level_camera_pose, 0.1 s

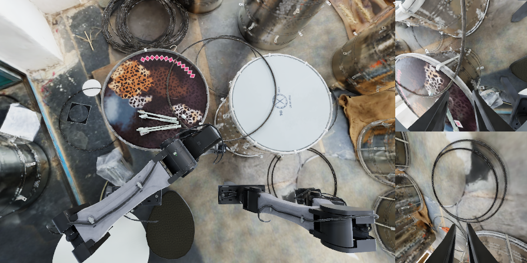R 580 885 -159, 45 89 2, -88 45 -11, 20. L 8 622 74, 10 94 33, -6 34 -94, 45. Camera 1110, 5 99 17, 100 -5 0
R645721210545589502412545489020 L502655269510594533494534406045

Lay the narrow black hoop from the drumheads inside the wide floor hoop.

R640721211539592504408539490019 L507655269512593535482537409044
